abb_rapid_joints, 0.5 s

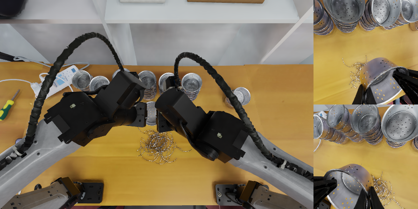R joints 53 87 75 -43 9 43, 257 -5 204, 46 38 -80, 22 -93 -31, 8. L joints -44 85 79 -58 2 -38, 252 62 208, 30 -33 -89, -15 -94 30, 6. Camera 99 11 699, 35 0 -94, 1 -100 0
T_ROB_R: MoveAbsJ [53.4,86.7,75.3,-42.8,8.5,42.6], vmax, fine, tool0;
T_ROB_R: g_MoveTo 8.3;
T_ROB_L: MoveAbsJ [-43.8,84.6,79.3,-58.0,1.5,-38.4], vmax, fine, tool0;
T_ROB_L: g_MoveTo 6.5;

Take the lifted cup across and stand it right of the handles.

T_ROB_R: MoveAbsJ [53.4,86.3,75.5,-43.0,8.2,42.1], vmax, fine, tool0;
T_ROB_R: g_MoveTo 0.0;
T_ROB_L: MoveAbsJ [-43.7,84.5,79.0,-58.0,2.0,-37.6], vmax, fine, tool0;
T_ROB_L: g_MoveTo 33.6;
